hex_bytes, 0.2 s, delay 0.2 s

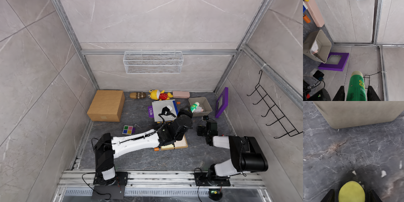R 381 868 456, 5 70 71, 100 0 -6, 45. L 192 549 401, 44 18 88, 14 -98 13, 29. Camera 892, 0 76 65, 100 0 0

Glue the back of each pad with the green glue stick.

82E801815800808800826800800800800800800FFF
